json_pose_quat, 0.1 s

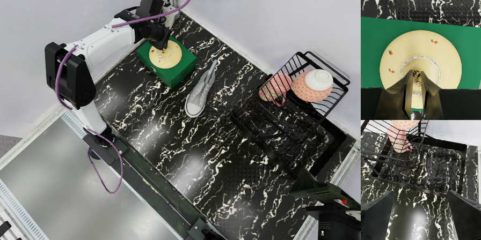R 335 -285 346, 92 19 -34, 20 -98 -2, 84. L 470 378 134, 62 3 -79, 4 -100 -1, 11. Camera 149 -5 763, 18 16 -97, 67 -74 0
{"right": {"position": [0.335, -0.285, 0.346], "rotation": [0.065, -0.814, -0.077, -0.572], "gripper": 0.084}, "left": {"position": [0.470, 0.378, 0.134], "rotation": [0.011, -0.945, -0.015, -0.327], "gripper": 0.011}}

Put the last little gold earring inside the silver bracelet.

{"right": {"position": [0.335, -0.284, 0.346], "rotation": [0.065, -0.814, -0.078, -0.572]}, "left": {"position": [0.469, 0.375, 0.130], "rotation": [0.007, -0.946, -0.008, -0.323], "gripper": 0.000}}
